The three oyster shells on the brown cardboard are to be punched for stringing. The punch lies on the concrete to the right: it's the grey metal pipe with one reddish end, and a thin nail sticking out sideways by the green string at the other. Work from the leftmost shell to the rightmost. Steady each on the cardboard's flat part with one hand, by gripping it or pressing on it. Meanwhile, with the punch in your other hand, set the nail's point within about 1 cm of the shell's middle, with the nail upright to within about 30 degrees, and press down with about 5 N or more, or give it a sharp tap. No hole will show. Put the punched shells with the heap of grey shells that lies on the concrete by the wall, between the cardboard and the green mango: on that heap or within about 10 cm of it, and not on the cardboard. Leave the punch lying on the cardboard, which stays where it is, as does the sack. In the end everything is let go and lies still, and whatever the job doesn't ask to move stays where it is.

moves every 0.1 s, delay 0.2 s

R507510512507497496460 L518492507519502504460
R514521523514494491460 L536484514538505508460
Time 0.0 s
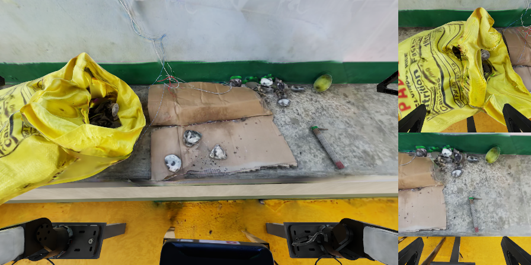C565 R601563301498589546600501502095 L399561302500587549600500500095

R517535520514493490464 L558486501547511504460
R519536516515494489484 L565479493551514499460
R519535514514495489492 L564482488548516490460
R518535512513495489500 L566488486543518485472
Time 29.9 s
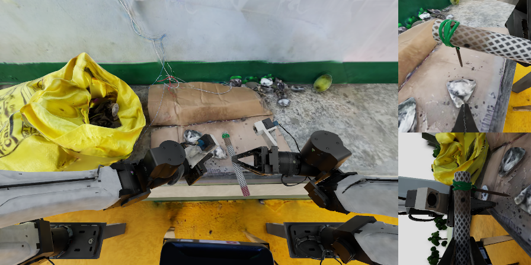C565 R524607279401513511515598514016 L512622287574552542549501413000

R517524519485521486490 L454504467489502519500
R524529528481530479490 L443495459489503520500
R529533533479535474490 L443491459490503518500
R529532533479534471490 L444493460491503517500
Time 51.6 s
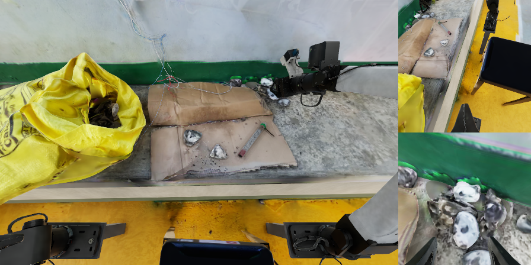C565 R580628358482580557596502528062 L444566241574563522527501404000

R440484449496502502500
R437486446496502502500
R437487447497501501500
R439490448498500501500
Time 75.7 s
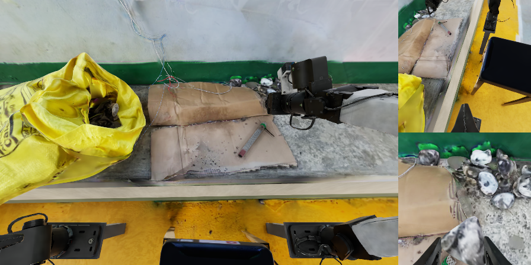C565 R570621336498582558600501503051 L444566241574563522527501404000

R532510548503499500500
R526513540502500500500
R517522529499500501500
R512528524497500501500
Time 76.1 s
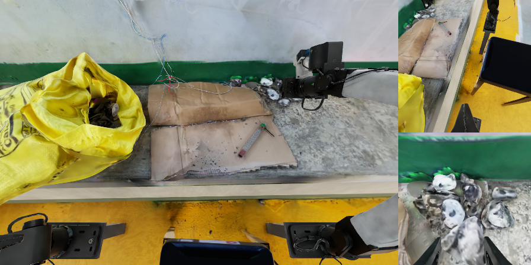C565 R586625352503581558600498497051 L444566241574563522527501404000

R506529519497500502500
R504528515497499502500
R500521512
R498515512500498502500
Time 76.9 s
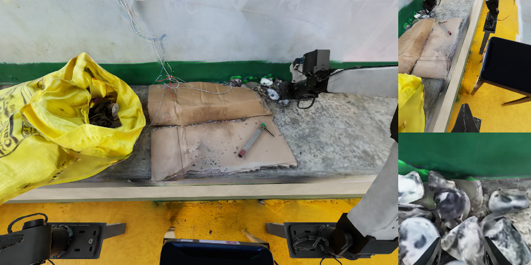C565 R594641360506586551600497493051 L444566241574563522527501404000

R495499506502498502500
R495500505501498502500
R496501505501498502500
R496501505501498502500
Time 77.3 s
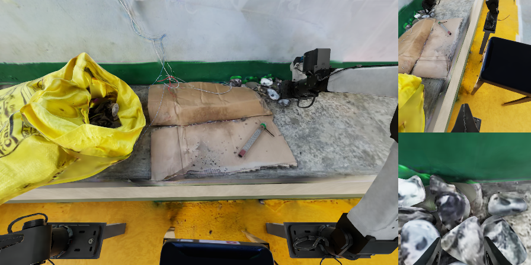C565 R594641361506585552600497493051 L444566241574563522527501404000

R496501505
R496501505
R495500505501498502500
R496500504
R497500503
R498499502
R498500502
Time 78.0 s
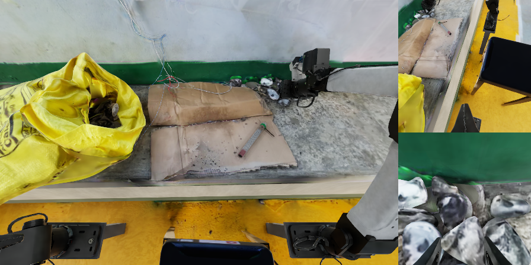C565 R594641361505585552600498493051 L444566241574563522527501404000

R498500502
R498500502
R498499502
R498499502
R498499502
R499499502
R499500502
R499500502
R499500502501499500518 L500500500500500500540
R499499502501499500518 L500500500500500500540
R499499501501500500511 L500500500500500500540
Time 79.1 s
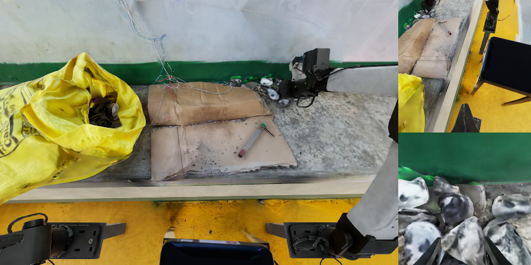C565 R593641361504585552600499494051 L444566241574563522527501404000

R500500501 L500500500500500500540
L500500500500500500540
L500500500500500500530
L500500500500500500514
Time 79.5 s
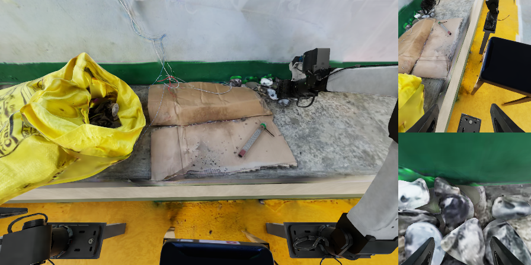C565 R593641362504585553600499494068 L444566241574563522527501404073

L500500500500500500505
hold
hold
hold
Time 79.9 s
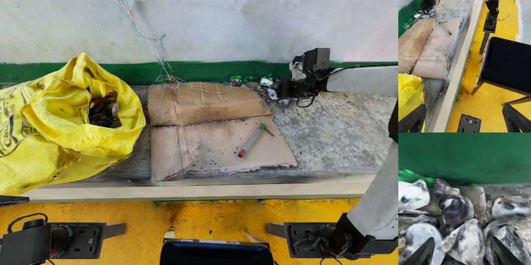C565 R593641362504585553600499494068 L444566241574563522527501404094

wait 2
R499486497502499500500
R499471495505500500500
R499458491507500500500
R500444489510500500500
R501432486512500500500
R501432479512500500500
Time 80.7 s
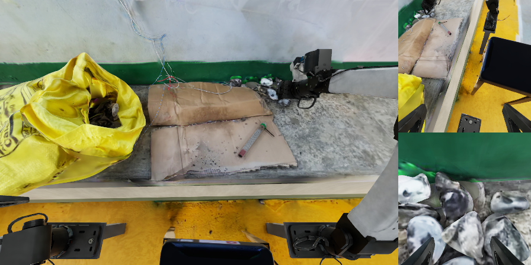C565 R593638359504584554600499494068 L444566241574563522527501404094

R502435469512500500500
R503439462511501500500
R504441460512501500500
R504442461513501500500
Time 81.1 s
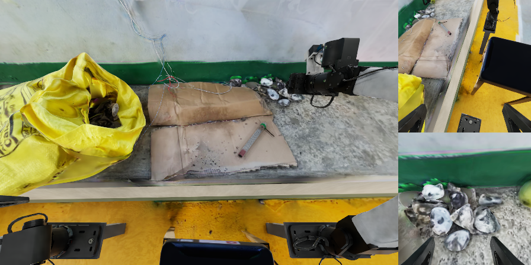C565 R593620352504578563600500494068 L444566241574563522527501404094

R503460473510501500500
R502477485506500500500
R501492494
R501498496
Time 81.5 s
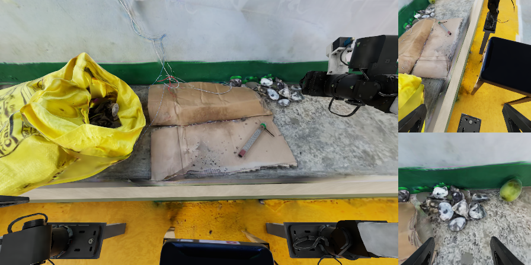C565 R594604342505570572600500493068 L444566241574563522527501404094

R500497496
R500496497
R500496497
R500496497
R500496497
R500496497
R500495497
R500494498
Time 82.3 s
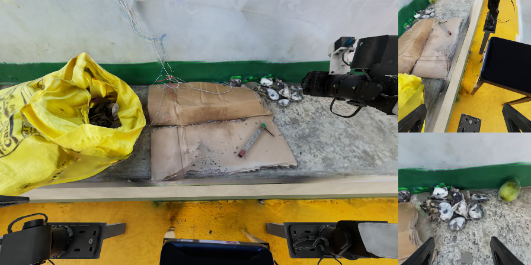C565 R594604342505570572600500493068 L444566241574563522527501404094

R500493499
R500494499
R500494499
R500494499
R500494499
R500494499
R500494499
R500494499
R500494500
R500494500
R500496500
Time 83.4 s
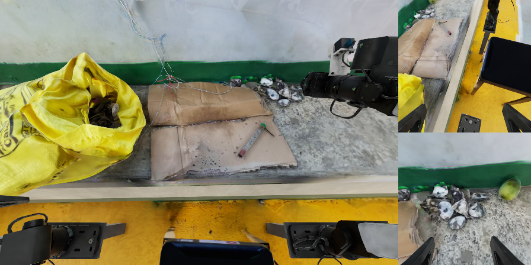C565 R594604341505570572600500493068 L444566241574563522527501404094

R500496500
R500496500
R500496500
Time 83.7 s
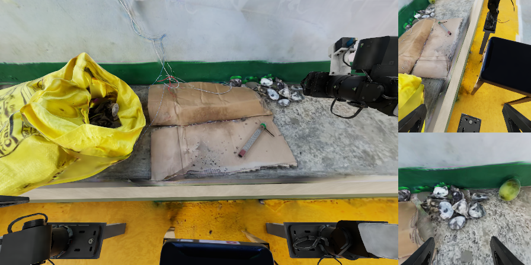C565 R594604341505570572600500493068 L444566241574563522527501404094

done
